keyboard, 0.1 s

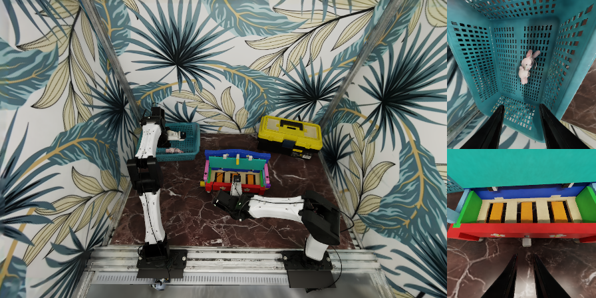R 71 805 373, 3 70 71, 100 2 -5, 26. L -296 746 653, -4 93 37, 10 37 -92, 56. Camera 893, 2 78 63, 100 -2 0

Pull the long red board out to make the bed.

L> a2 f2 w1
